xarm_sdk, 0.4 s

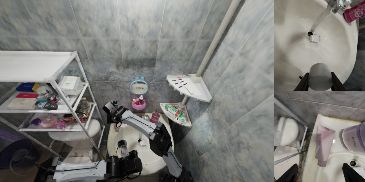R 347 168 147, 45 20 -87, 20 -97 -12, 78. L 122 33 95, 60 -33 -73, 20 -82 54, 37. Camera -79 28 867, 71 -2 -71, -1 -100 2
right.set_servo_cartesian([346.7, 167.6, 146.6, -171.9, -28.6, 8.0])
right.set_gripper_position(702)
left.set_servo_cartesian([122.4, 32.5, 94.7, 143.7, -25.0, 31.3])
left.set_gripper_position(332)

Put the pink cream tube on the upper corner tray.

right.set_servo_cartesian([352.2, 167.0, 94.4, -179.6, -27.9, 4.1])
left.set_servo_cartesian([128.7, 43.8, 96.2, 143.4, -26.3, 35.0])
left.set_gripper_position(0)
